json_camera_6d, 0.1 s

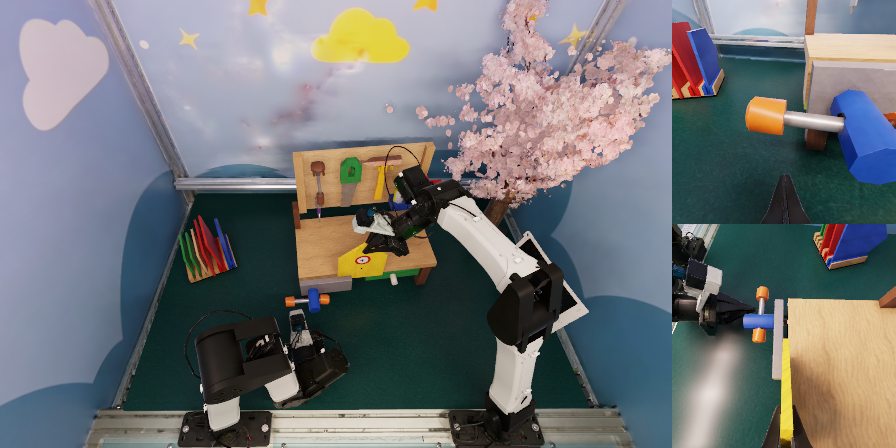R 76 60 805, -71 50 49, -13 -78 61, 6. L -100 252 876, -23 -63 74, 97 -17 15, 0. Camera 897, 1 -63 -77
{"right": {"position": [0.076, 0.060, 0.805], "rotation": [-0.694, -0.373, -0.616, -0.126, -0.779, 0.614], "gripper": 0.006}, "left": {"position": [-0.100, 0.252, 0.876], "rotation": [-0.031, -0.758, -0.652, 0.973, -0.173, 0.155], "gripper": 0.000}}

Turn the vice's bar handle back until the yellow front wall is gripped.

{"right": {"position": [0.068, 0.062, 0.808], "rotation": [-0.708, -0.377, -0.597, -0.115, -0.773, 0.624], "gripper": 0.000}, "left": {"position": [-0.100, 0.252, 0.876], "rotation": [-0.031, -0.758, -0.652, 0.973, -0.173, 0.155], "gripper": 0.000}}
